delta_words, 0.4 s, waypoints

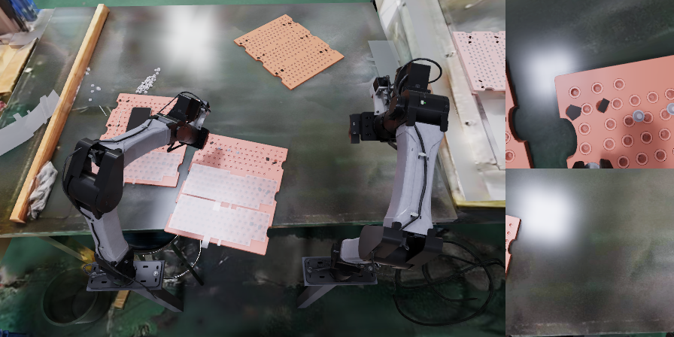R 302 626 475, 0 88 47, 100 0 1, 92. L -169 845 615, 20 85 48, 92 1 -39, 11. Camera 932, 1 86 51, 100 -1 0

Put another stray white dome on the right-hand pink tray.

R tipaway 0 L right 14 down 42 away 13 cw 2 tipright 1 close 4
